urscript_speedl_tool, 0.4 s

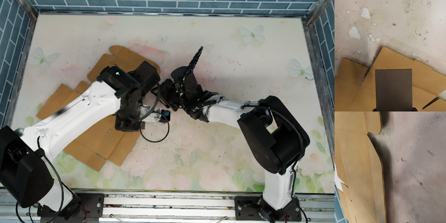R -38 807 379, -67 62 40, 54 78 -32, 22. L -106 723 240, -4 100 -1, 0 -1 -100, 28. Camera 839, 0 93 36, 100 0 0

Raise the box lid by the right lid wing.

speedl(in_tool([-0.001, 0.001, 0.000, 0.00, 0.00, 0.00]), a=5) # right
rq_move(194) # right
speedl(in_tool([-0.001, 0.002, 0.000, 0.00, 0.00, 0.00]), a=5) # left
rq_move(212) # left
